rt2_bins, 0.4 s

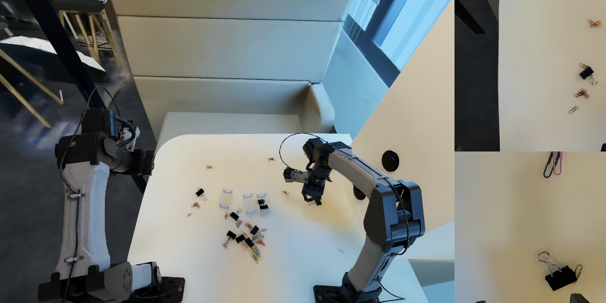R 332 -231 92, -5 -1 -100, 93 -36 -5, 53. L 276 357 316, 47 0 -88, 2 -100 1, 92. Camera -87 72 846, 63 2 -78, 5 -100 1

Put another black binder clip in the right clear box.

0 133 99 117 130 127 179 106 128 128 128 128 128 128 0
